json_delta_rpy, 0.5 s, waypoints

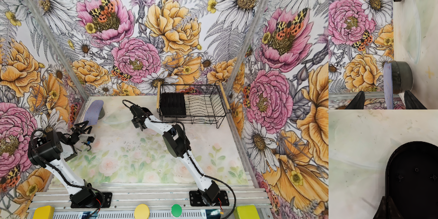R 485 108 32, 54 31 -78, 56 -82 6, 3. L 411 418 96, 88 -47 -6, -7 0 -100, 56. Camera -125 -78 890, 64 0 -77, -1 -100 -1

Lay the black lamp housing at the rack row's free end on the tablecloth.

{"right": {"position": {"x": 0.0, "y": -1.3, "z": 7.8}, "rotation": {"roll": 0.5, "pitch": 0.0, "yaw": 0.3}, "grip": 0.00}, "left": {"position": {"x": 1.8, "y": 4.4, "z": 0.4}, "rotation": {"roll": 0.7, "pitch": -0.5, "yaw": 2.2}, "grip": 0.60}}
